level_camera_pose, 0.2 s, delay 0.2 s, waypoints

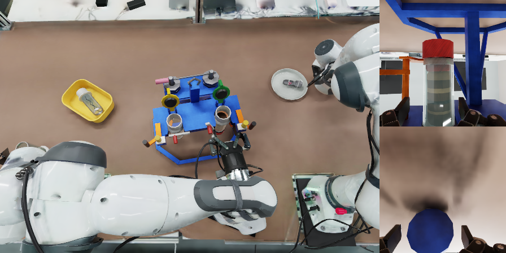R 763 902 558, 70 71 0, 1 -1 100, 84. L 110 714 241, -17 20 97, -98 -1 -17, 70. Camera 934, -2 94 33, 100 2 0
R691725390570571500501499600084 L527679310483520597402499483070

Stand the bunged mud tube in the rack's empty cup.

R691725390571571501501498600085 L525680316483520596401500483070
